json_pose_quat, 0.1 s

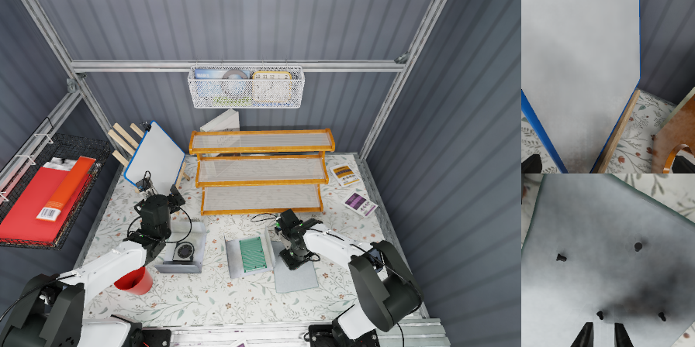R 225 -182 27, 4 2 -100, 51 -86 1, 16. L 407 269 191, 92 29 -28, 35 -91 21, 92. Camera -79 -46 880, 63 -3 -77, -3 -100 1
{"right": {"position": [0.225, -0.182, 0.027], "rotation": [0.002, -0.964, -0.267, -0.023], "gripper": 0.016}, "left": {"position": [0.407, 0.269, 0.191], "rotation": [0.026, -0.772, -0.208, -0.600], "gripper": 0.092}}

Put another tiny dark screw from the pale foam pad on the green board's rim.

{"right": {"position": [0.227, -0.179, 0.018], "rotation": [-0.001, -0.963, -0.270, -0.003], "gripper": 0.018}}
